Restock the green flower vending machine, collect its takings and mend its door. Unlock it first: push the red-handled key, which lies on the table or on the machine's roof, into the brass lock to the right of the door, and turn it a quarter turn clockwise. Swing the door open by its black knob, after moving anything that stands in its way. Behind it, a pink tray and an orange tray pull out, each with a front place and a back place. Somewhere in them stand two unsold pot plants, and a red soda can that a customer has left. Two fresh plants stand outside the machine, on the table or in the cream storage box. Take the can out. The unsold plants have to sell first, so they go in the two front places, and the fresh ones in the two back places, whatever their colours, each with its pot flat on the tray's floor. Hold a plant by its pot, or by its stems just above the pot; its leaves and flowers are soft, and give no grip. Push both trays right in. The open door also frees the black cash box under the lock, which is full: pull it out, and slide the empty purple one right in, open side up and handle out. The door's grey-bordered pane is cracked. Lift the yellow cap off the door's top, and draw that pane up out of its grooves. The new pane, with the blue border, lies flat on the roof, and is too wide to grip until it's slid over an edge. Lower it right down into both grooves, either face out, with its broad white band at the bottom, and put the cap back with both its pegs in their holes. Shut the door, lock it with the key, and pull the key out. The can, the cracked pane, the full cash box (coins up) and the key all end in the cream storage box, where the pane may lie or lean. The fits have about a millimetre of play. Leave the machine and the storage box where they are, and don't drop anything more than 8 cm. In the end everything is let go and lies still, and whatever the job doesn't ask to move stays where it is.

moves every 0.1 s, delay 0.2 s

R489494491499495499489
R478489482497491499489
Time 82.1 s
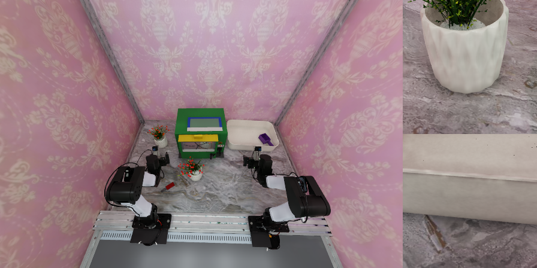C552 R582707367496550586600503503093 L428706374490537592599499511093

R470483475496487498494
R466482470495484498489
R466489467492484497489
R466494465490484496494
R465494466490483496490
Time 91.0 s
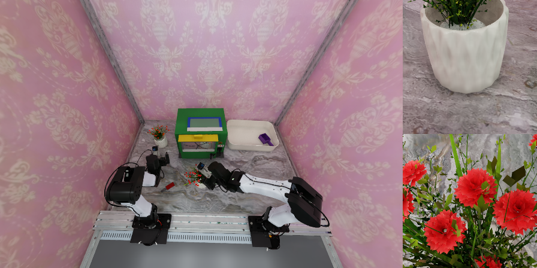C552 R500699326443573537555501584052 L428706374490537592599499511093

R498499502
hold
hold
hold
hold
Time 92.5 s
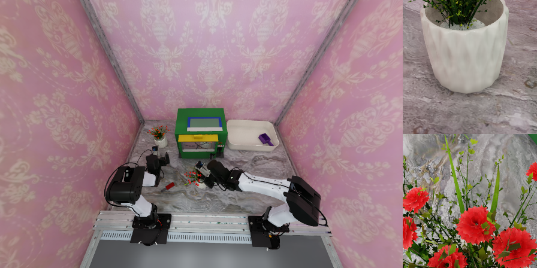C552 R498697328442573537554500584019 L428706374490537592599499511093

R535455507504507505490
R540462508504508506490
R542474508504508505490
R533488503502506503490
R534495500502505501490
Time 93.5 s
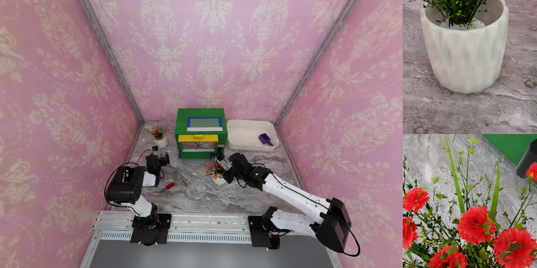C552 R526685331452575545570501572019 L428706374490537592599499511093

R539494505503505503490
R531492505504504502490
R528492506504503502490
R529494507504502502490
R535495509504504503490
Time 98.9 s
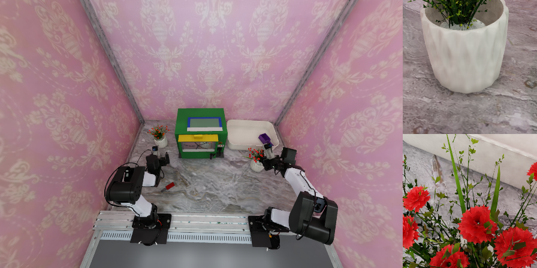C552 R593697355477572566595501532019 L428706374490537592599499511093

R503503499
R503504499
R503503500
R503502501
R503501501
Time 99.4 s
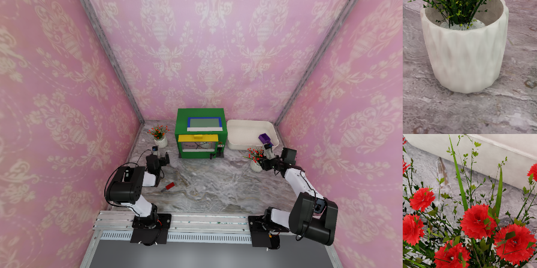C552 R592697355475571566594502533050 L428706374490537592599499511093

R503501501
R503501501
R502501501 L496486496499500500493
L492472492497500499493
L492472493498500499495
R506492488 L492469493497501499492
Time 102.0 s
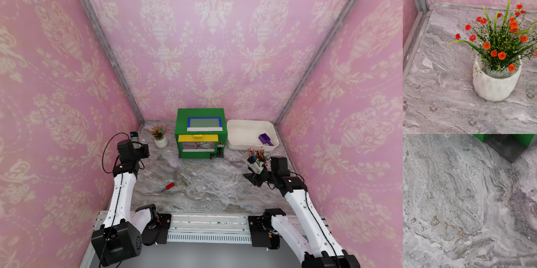C552 R558683327448570548569501573050 L416666362491551585599497512050

R459502494500488501500 L500491501
R468501497501491501500 L500494501
R469503500501491500500 L500497500
R466503500501490501500
R458503499502487501500
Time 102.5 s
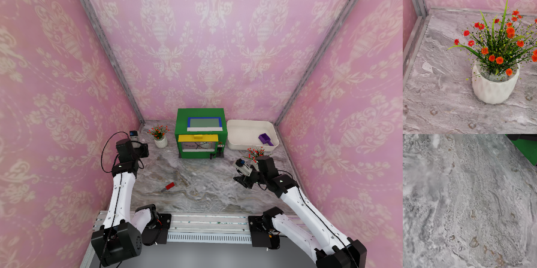C552 R545684323440570539556502583050 L416664363492550586599498511050

R467499500502490502500
R467497503503490502500
R463495505504489503500
R454497504504485503500
R463493505504488504500
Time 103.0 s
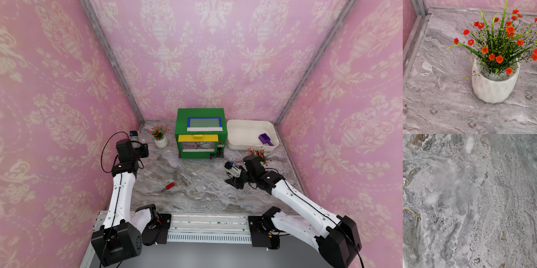C552 R531689321436572527542504590050 L416664363492551586599498510050

R463493506505488504500
R460493505505486505500
R451497503504482505500
R462496502503485505500
R462495502504484505500
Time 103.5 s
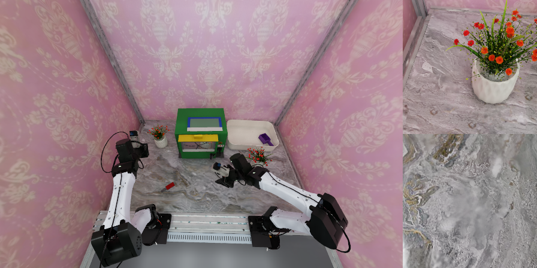C552 R518693322433573517528504596050 L416664363492550586599498510050

R458495501504483506500
R450499501503480506500
R462499499502484505500
R463499499502483505500
R460498498502482505500
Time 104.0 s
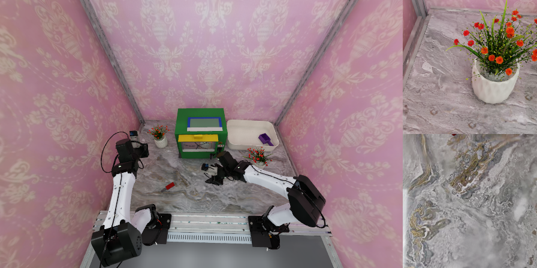C552 R504697324431572505511503599050 L416664363492550586599498510050

R451501498501479505500
R464502496500483504500
R466504494500483503500
R465505493499482503500
R456507494499479503500
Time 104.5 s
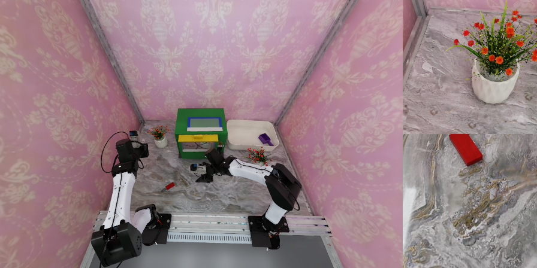C552 R490700326429571494494502600050 L416664363492550586599498510050

R468507491498483501500
R471509490497483500500
R469509489497482500500
R462510491497480501500
R473511488497483500500
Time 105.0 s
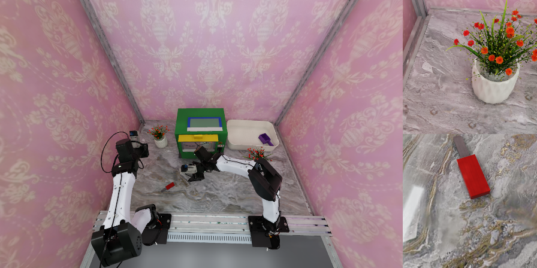C552 R476703327430570483476500597050 L416664363492550586599498510050

R480511486496484499500
R484508487495486499500
R482506489496487500500
R486508488495488499500
R490508486495489499500
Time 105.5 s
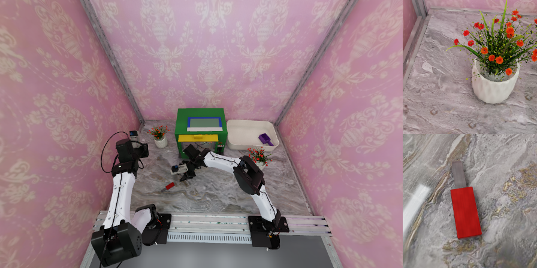C552 R465706328433569474462498593050 L416664363492550586599498510050

R492507487495490499500
R494506487495491499500
R494506488495492499500
R494506488495492499500
R493506488495492499500
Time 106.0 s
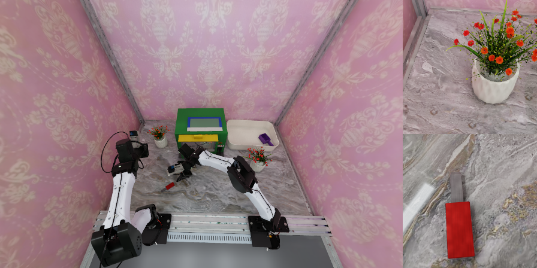C552 R459708329436569468454498589050 L416664363492550586599498510050

R496506488495494499500
R499505487495495499500
R502504487494496499500
R502503488495496499500
R502503489495496499500
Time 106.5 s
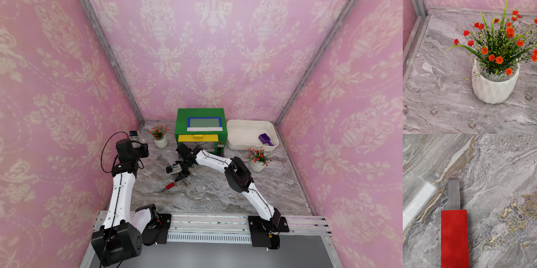C552 R457709329437570466451498587050 L416664363492550586599498510050

R501504491496497499500
R500503494497498500500
R500501497
hold
hold
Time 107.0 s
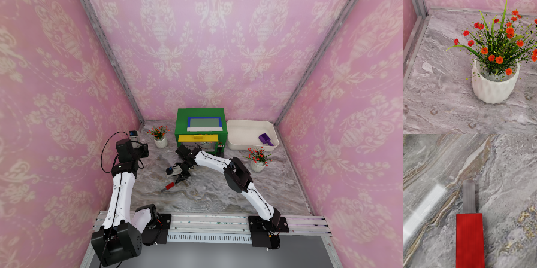C552 R457710326439568461448502585050 L416664363492550586599498510050

hold
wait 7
R495508498
R492516495500499500500
R489521493
R490524491
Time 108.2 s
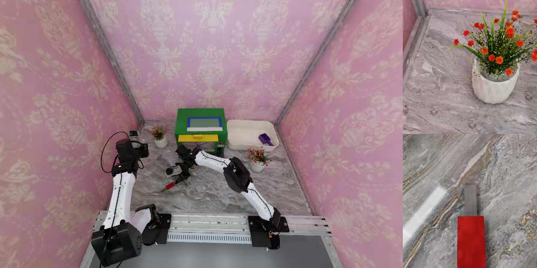C552 R457710325438568460448502585050 L416664363492550586599498510050

R491518492
R493512496
R495510498
R496512499
R497514497
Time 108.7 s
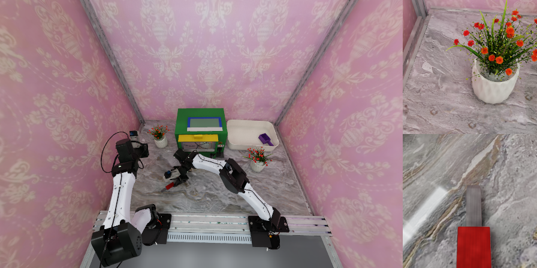C552 R454717323439568459446502584050 L416664363492550586599498510050

R498516496
R498517495
R499514496
R500512496
R501510497
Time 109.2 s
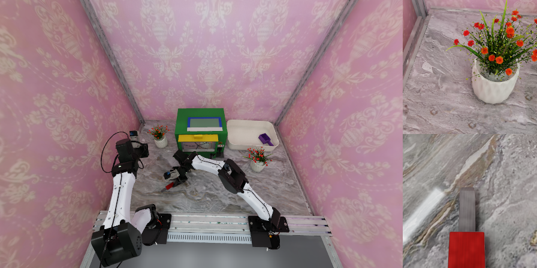C552 R452719323438567459446501584050 L416664363492550586599498510050

R502509497
R502509497
R502509497
R503508497
R503508498
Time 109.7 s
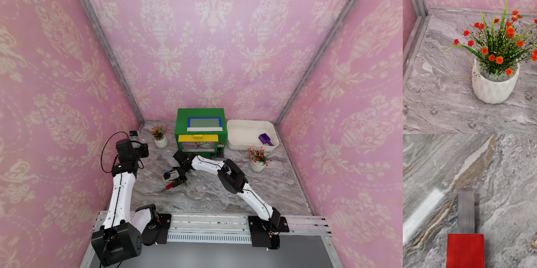C552 R452720323437567459446501584050 L416664363492550586599498510050

R502506500
R501503501
hold
hold
hold
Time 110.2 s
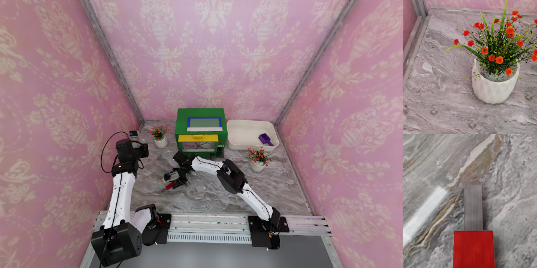C552 R452722322439568459447503585050 L416664363492550586599498510050

hold
R500499500500499500460
R500498500500499500460
R500498500500499500469
R500498500500499500478
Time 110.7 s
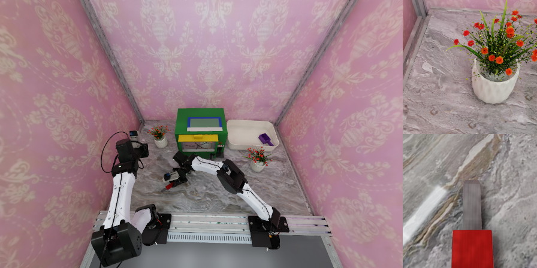C552 R452722322439568460447503585027 L416664363492550586599498510050

R500498500500499500478
R499499500500499500478
R504477501501503501490
R509456502501507501490
R520452504501515501490
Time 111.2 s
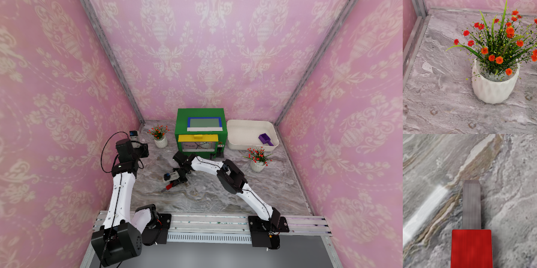C552 R453722322440568459447503584023 L416664363492550586599498510050

R527448507502522502490
R529452512503527505490
R524457518505530507490
R523464523506531508490
R523467525506532508490
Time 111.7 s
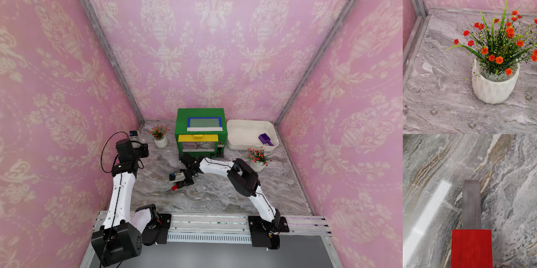C552 R465714318438572468462509592023 L416664363492550586599498510050

R523466524506533508490
R524464524506533509490
R524463524506533509490
R526463525507533509490
R527465525506534508490
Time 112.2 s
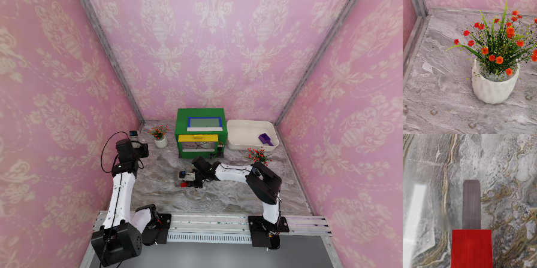C552 R478711320433574493496507600023 L416664363492550586599498510050

R529466524506534508490
R531468523506534508490
R532469521506534508490
R533470521506534508490
R534470520506534507490
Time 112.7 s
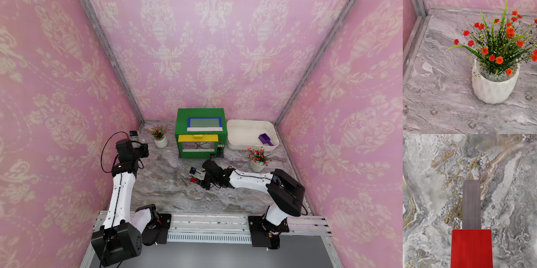C552 R492706324436575519532503595023 L416664363492550586599498510050

R534470518506534507490
R536472517506533507490
R539476515505534506490
R542479515504534505490
R543479514504534504490
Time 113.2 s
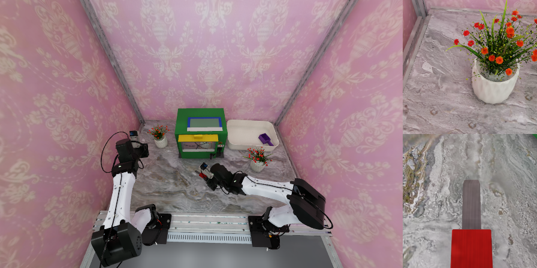C552 R505700327447572544564500577023 L416664363492550586599498510050

R545480514504534504490
R546481513505534504490
R546482513505535503490
R545483515505535503490
R544483518505535503490
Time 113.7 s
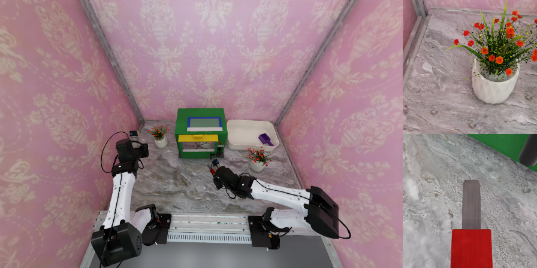C552 R519695330466572561587499550023 L416664363492550586599498510050

R536479531506534504490
R527474543507533505490
R514477551508526505490
R505484548507518504490
R499488540507511504490
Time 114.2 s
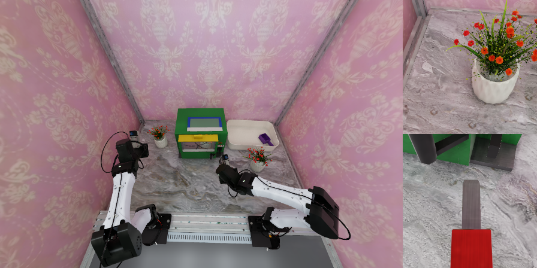C552 R531693338491573568599497516023 L416664363492550586599498510050

R496485535507508505490
R495482532508506506490
R495481529508504506490
R496482525508503505490
R496483522507502505490
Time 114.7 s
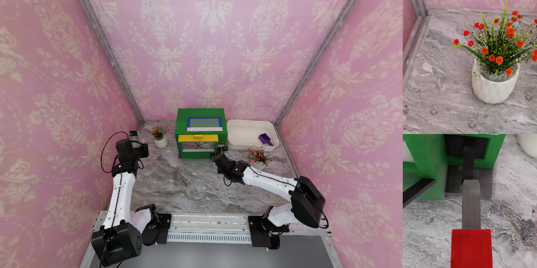C552 R532694349500573568600495505023 L416664363492550586599498510050

R496483520507501505490
R496483520507501505490
R496483520507501505490
R496484520507502505490
R496484517507502505490
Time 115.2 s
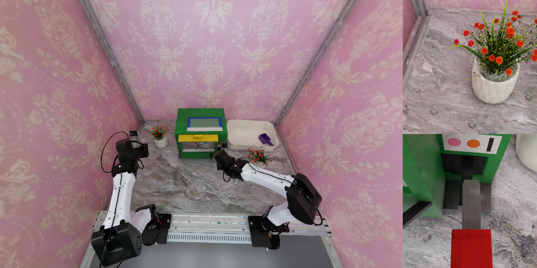C552 R532694354501573569600495504023 L416664363492550586599498510050

R497484514507502505490
R497483512507502505490
R497482512507502505490
R498483511507502505490
R498483511506502505490
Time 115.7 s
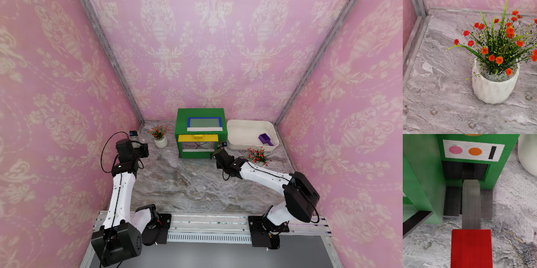C552 R532694356501573569600495504023 L416664363492550586599498510050

R498485509506502504490
R499487507505501503490
R499490504504501502490
R501493502
R502494501
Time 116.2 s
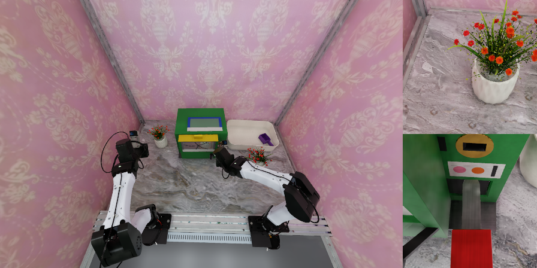C552 R531692359499570571600499503023 L416664363492550586599498510050

R503495500
R502496500
R502499499
hold
R501502499
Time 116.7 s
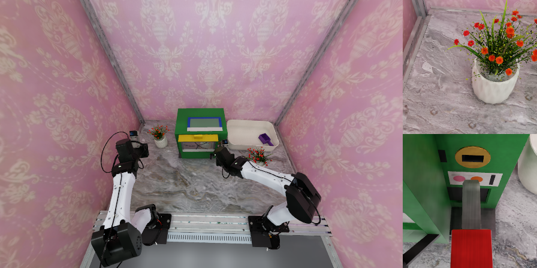C552 R531690359499568573600500502023 L416664363492550586599498510050

R500502499
R500502499
R500502499
R500502499
R500502499
R500502499
R500502499
R500502499
R500502499
R501502499
R500503503
R500503506499501499490
R499504508
R498505510498502499490
R498506511
R498507511
R499506509
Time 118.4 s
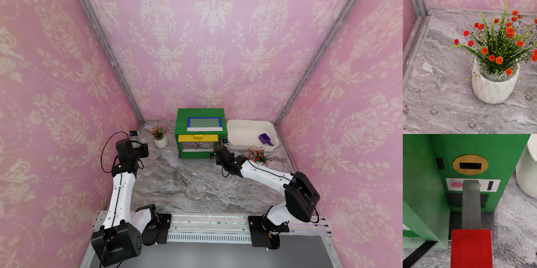C552 R531690361500568573600499501023 L416664363492550586599498510050

R499506506
R498505504
R497505503
R498505503
R497505503
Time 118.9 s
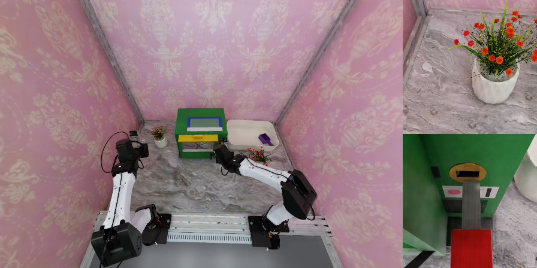C552 R531690363501568573600499500023 L416664363492550586599498510050

R498504502
R498503501
hold
hold
hold
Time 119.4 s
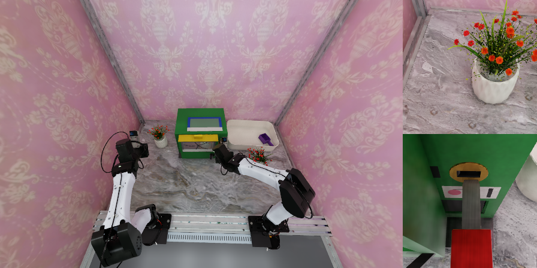C552 R531691364502569573600498500023 L416664363492550586599498510050

hold
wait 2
R499498503501501500490
R499497505
R499497506501502501490
R500497507
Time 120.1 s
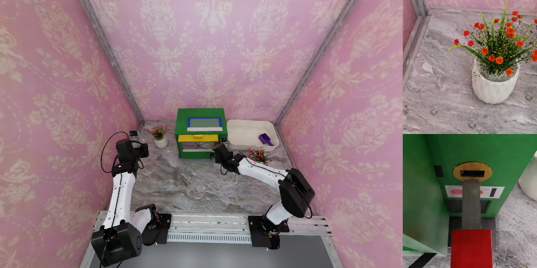C552 R531691364501569572600499500023 L416664363492550586599498510050

R500498508
R499498508
R498498508
R498498508
R498498509
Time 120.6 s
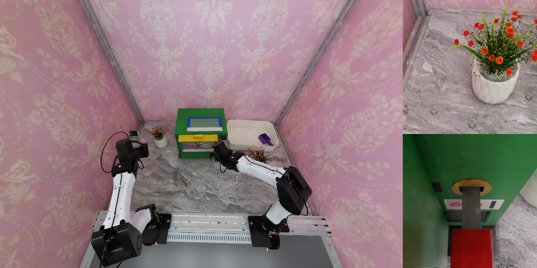C552 R530691367502569572600499498023 L416664363492550586599498510050

R498499509
R498500509
R498500509
R498501510
R498501509
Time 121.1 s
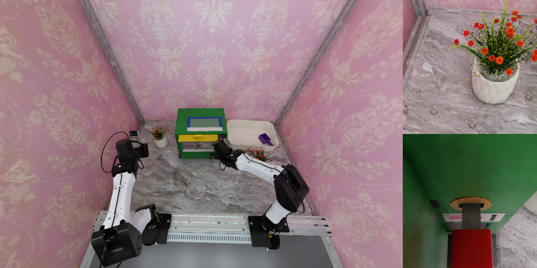C552 R530691370502569572600499498023 L416664363492550586599498510050

R498501506
R498501505
R498501505
R498501505
R498501505
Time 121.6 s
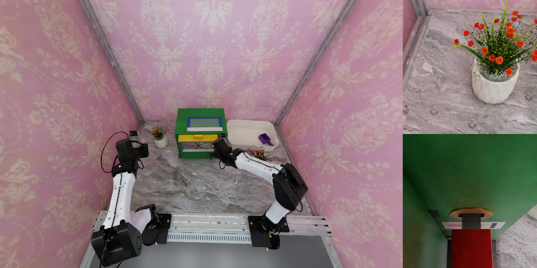C552 R530691372502569572600498498023 L416664363492550586599498510050

R498501505
R498501505
R498501504
R498501505501500510490 L514506498500502500500
R499501505501500518490 L527511495500504500500
R499501505501500526490 L538516493500506500500
R499501505501500531490 L540521491499505499500
R498501504501501532490 L537522491499503499500
R497501504500501533490 L536522491499503500500
R497501504500502533490 L535521491499502500500
R497501504500501533490 L533520492500502500500
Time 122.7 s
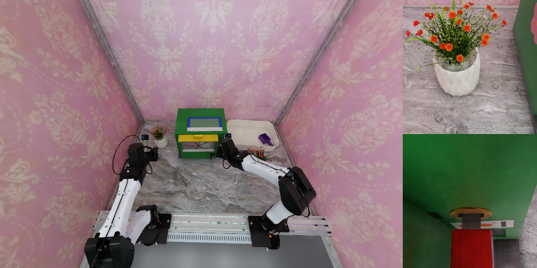C552 R531691371483567572597525499023 L432668359502550587600498499050

R498501504500501533490 L533520492500502500500
R498501504500501533490 L532520492500501500500
R498501504500502532490 L533519492500501500500
R498501504500502532490 L532519493500501500500
R498501504500502532490 L532520493500501500500
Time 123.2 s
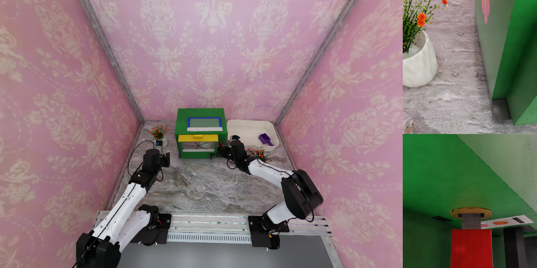C552 R531691371460557572581559498023 L449675355510550586599499489050

R498501505499502532490 L532523493499501500500
R498500505499502531490 L530523493499501500500
R498500505499502528490 L526520494
R499500505499502524490 L520517496500499500500
R499500505499502520490 L516514497
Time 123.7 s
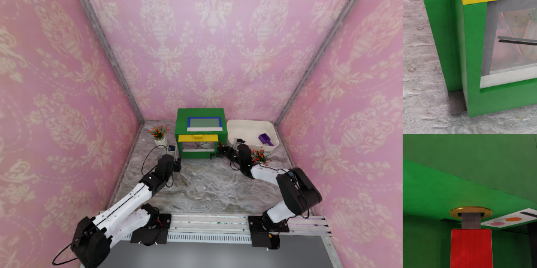C552 R531690371443539572555584498024 L464680352517550585598499481050

R499500505499503516490 L512513497500499501500
R499500505499503513490 L510513497
R499500505499503511490 L507513496
R499500505499503510490 L506514496499499501500
R499500505499504509490 L505514496
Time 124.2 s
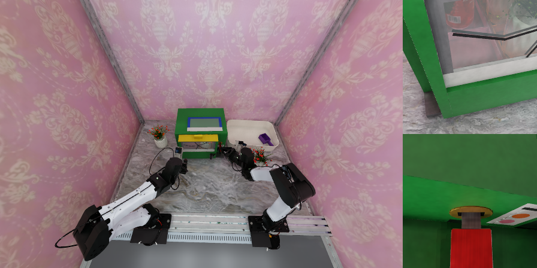C552 R531690371436526572536593498024 L472683351520548585598498479050

R499500505499504508490 L505514496498500502500
R500500505499504507490 L504513496498500502500
R500500506499503513490 L501512497498499502500
R500500505498503520490 L499511497498499502500
R500500505498503526490 L498511497498499503500
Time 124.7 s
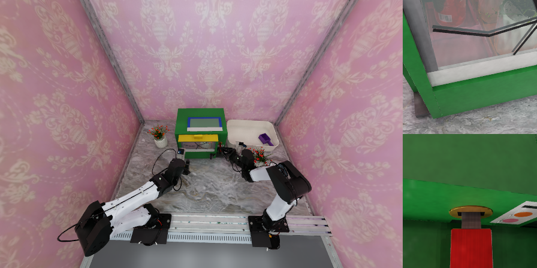C552 R531690371434521572528596498024 L475684350521548585597497478050

R500500506497503528490 L498511497498499503500
R500499506497503521490 L498511497498499503500
R500499506496504513490 L498510497
R500499506496504507490 L498507498
R501500506496504504490 L499503499
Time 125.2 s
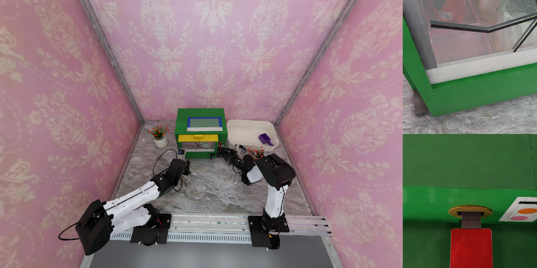C552 R531691371430501572501600500024 L475685350520549585598498478050

R502500507497504503490
R501501507497504502490
R501501506498504502490
R500501506498504502490
R501501506498504502490
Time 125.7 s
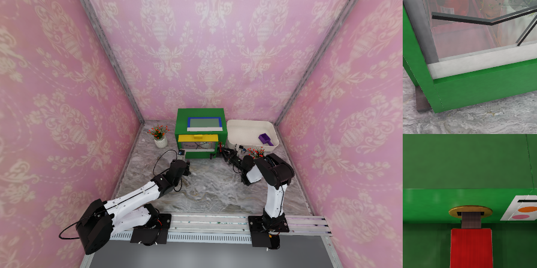C552 R531690371430500572498600498024 L475686350519549585598499479050

R501501506498504501490
R501501507498504501490
R501501506498504501522
R501501506498504501522
R501501506498504501520
R500505500497502500500
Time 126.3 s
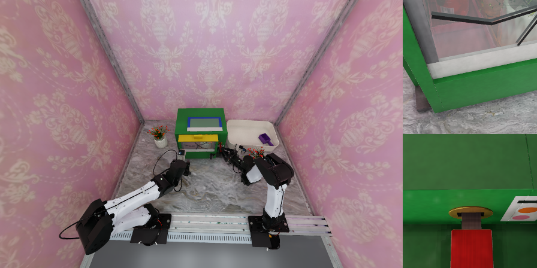C552 R531690372431499572497600498025 L475686350519549585598499479050

R500507498496501500500
R500505497
R499504496
R499503496
R498501496
